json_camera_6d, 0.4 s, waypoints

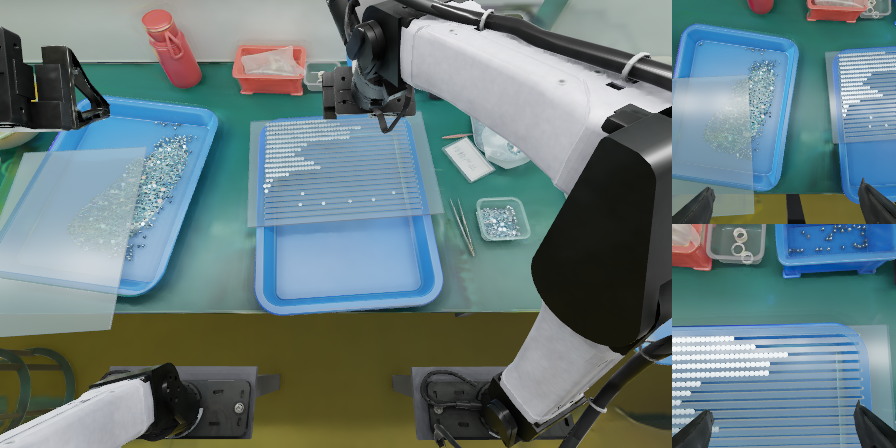R 45 -193 544, -3 -9 100, 100 -5 2, 89. L -273 -109 312, 1 -10 100, 100 -2 -1, 92. Camera 552, 0 -40 -91
{"right": {"position": [0.045, -0.193, 0.544], "rotation": [-0.048, -0.994, -0.095, 0.999, -0.050, 0.021], "gripper": 0.089}, "left": {"position": [-0.273, -0.109, 0.312], "rotation": [-0.016, -0.995, -0.097, 1.000, -0.015, -0.008], "gripper": 0.092}}

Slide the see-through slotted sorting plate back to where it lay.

{"right": {"position": [0.156, -0.121, 0.435], "rotation": [-0.031, -0.992, -0.123, 0.999, -0.033, 0.018], "gripper": 0.090}, "left": {"position": [-0.273, -0.109, 0.312], "rotation": [-0.015, -0.995, -0.098, 1.000, -0.014, -0.009], "gripper": 0.092}}
